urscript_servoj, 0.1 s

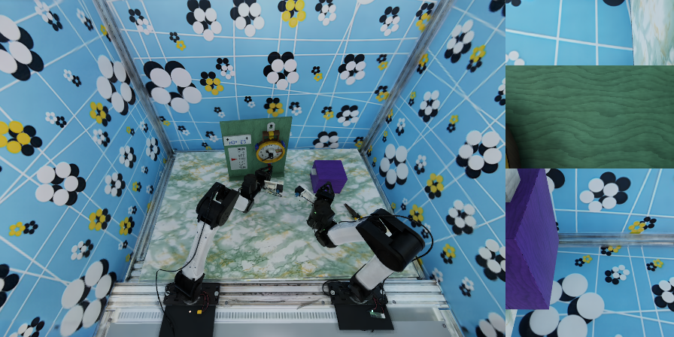R joints 34 95 25 70 62 -89, 363 -239 172, 88 -47 0, 0 -1 100, 29. L joints -29 136 72 63 6 90, 524 -10 94, 82 -58 -3, -4 1 -100, 29. Camera -129 66 893, 64 1 -77, 0 -100 -2
servoj([0.5949, 1.6524, 0.4368, 1.2151, 1.0748, -1.5612]) # right
rq_move(177) # right
servoj([-0.5014, 2.3767, 1.2527, 1.1074, 0.0979, 1.5694]) # left
rq_move(177) # left

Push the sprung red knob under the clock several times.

rq_move(175) # right
servoj([-0.5021, 2.4214, 1.2426, 1.0511, 0.0964, 1.5718]) # left
rq_move(180) # left
